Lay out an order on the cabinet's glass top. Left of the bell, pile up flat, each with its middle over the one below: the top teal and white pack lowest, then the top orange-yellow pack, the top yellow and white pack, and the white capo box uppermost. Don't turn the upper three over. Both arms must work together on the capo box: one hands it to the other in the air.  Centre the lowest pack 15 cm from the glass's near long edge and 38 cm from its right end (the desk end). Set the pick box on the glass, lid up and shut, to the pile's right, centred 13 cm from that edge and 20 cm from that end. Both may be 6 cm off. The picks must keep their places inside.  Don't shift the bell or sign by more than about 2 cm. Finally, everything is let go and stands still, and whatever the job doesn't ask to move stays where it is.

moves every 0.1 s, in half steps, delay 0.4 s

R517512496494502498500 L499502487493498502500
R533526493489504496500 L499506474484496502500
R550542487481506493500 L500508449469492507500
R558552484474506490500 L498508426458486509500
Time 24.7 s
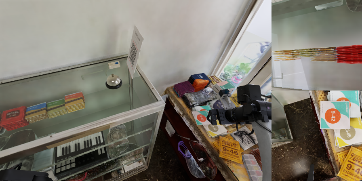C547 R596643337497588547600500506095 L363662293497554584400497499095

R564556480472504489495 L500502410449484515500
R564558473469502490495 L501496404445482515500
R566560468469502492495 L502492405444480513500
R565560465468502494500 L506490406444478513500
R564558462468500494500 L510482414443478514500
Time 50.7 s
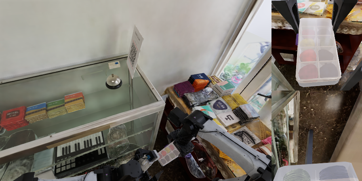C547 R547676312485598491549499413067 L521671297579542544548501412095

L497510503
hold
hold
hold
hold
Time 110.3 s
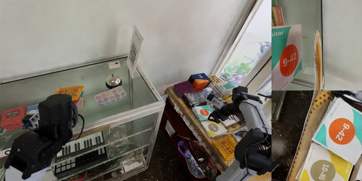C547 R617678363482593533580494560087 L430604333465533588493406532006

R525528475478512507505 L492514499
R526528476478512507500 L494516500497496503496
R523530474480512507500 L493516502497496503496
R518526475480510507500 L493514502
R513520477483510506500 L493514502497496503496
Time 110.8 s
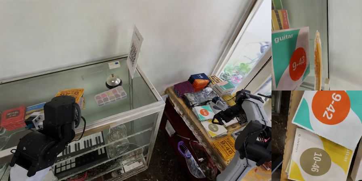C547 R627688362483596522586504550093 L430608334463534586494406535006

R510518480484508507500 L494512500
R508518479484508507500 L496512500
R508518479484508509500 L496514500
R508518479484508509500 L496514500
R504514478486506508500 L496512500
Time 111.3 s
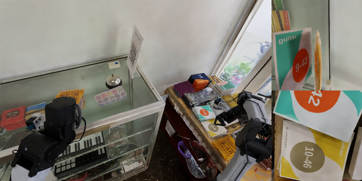C547 R632692360483597517589508545094 L429609334463534586494406535006

R500510478486504508500 L496510500
R496506481489504506500 L496510500
R494506483489502506500 L496510500
R494506483489502506500 L496508500
R494506483491502507500 L496504500
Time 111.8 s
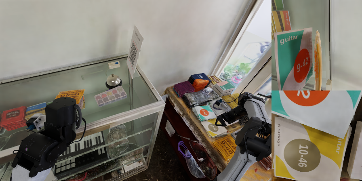C547 R635694360483598514590509542094 L429609334463534586494406535006

R495506485491502507500 L496502499
R496504488494502504500 L496502499
R497502492 L498502499
R497500497
hold
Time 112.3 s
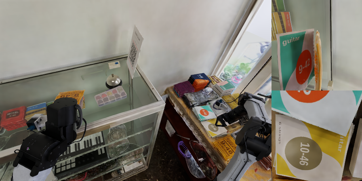C547 R634694359482598512590511542094 L429610334462535586494407536006

hold
R499518497 L500504500498500499514
R502534494500502500500 L500508500497498497512
R502548494 L499514502490498492523
R508550501 L499518502483498487513
R510540508508502497500 L499516502480498484518
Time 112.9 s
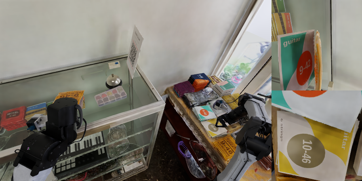C547 R634695358481598510590514540094 L429610334461535585495407536006

R511530511508502497500 L505520504476500480511
R510522512508502497500 L507526503474502479510
R508520514506502496500 L507526498474502477505
R506516511 L514524486480504484500
R503514508 L519520473485506488500
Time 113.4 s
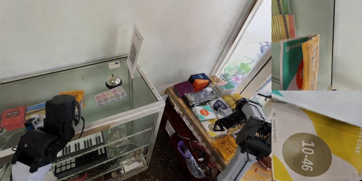C547 R633703355479597507591517539094 L427610334460540582488408538037

R502512505 L525512458490506492500
R502512505 L528506451493506495500
R502510505 L526484448501510498500
R502510505 L515470450507512503500
R500508504 L505472464507508503500
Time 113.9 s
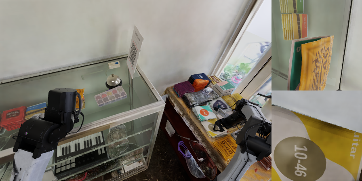C547 R634705356480598509591515538094 L427614334462552576480415548044

R501506503 L504472467507510505500
R499504502 L507474475504512506500
L511474476503514508500
L510480480503514510500
L509484482501512509500
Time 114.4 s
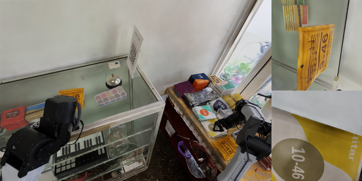C547 R635706356481598510591514538094 L432610327468550581481413546044

L506486483501512509500
L506486483502510507500
L506486483502510507500
L506484483502510507500
L505488487500508506500
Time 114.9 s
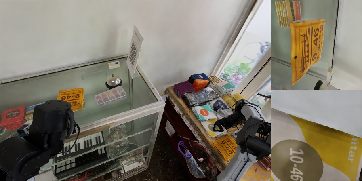C547 R635706356481598510591514538094 L433605323473544586485410541044

R501500498500500500460 L502496490498506506500
R501500498500500500460 L501500492498506506500
R498500499499500502460 L503502493496506505500
R498498499500498500481 L502504494496504505500
R500498500500498500490 L505504498496504505500
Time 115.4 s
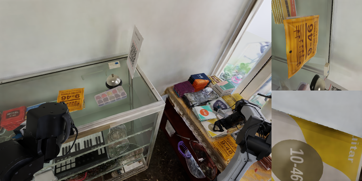C547 R635706356481598510591514538085 L434602321476541588487409539044

L505504498496504505500
L503502499
hold
hold
hold
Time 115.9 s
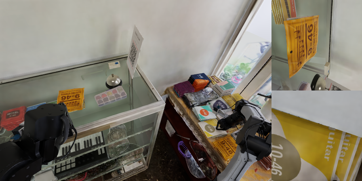C547 R635706356481598510591514538037 L434602321476541588489409539044

hold
hold
hold
hold
R498464499
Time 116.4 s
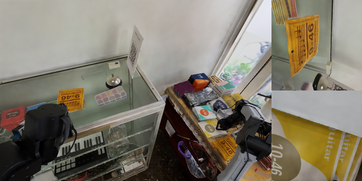C547 R635706356481598510591514538037 L434602320477542588491409541044

R496428499499502497500
R476410489492512488500
R455404472485520477500
R435420458480524469500
R430432454483526461500
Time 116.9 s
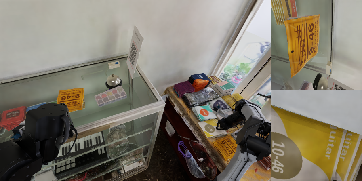C547 R635705356481598509591514539037 L434602321477542588491409541044

R443456452486528458500
R457472456489528457500
R467478468496526455500
R471480476501524453500
R474482484507520453500
